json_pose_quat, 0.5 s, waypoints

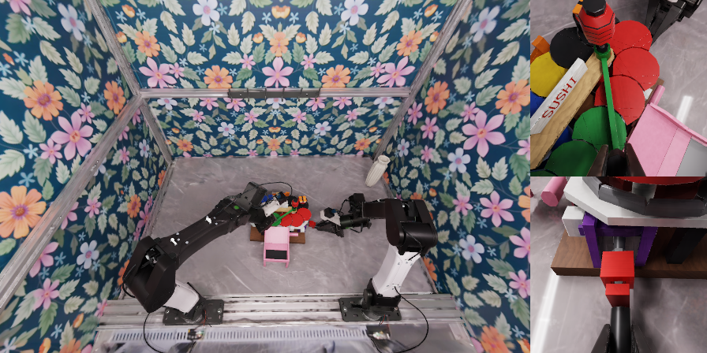R 305 -181 24, 7 85 -52, 100 -8 0, 16. L 276 27 156, 29 -57 -77, -90 -44 0, 14. Camera -119 62 883, 64 -1 -77, -1 -100 0
{"right": {"position": [0.305, -0.181, 0.024], "rotation": [0.332, -0.643, -0.590, -0.358], "gripper": 0.016}, "left": {"position": [0.276, 0.027, 0.156], "rotation": [0.178, 0.799, -0.496, 0.290], "gripper": 0.014}}

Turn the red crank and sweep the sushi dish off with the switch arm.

{"right": {"position": [0.302, -0.178, 0.027], "rotation": [0.331, -0.641, -0.593, -0.358], "gripper": 0.009}, "left": {"rotation": [0.177, 0.799, -0.496, 0.291], "gripper": 0.007}}
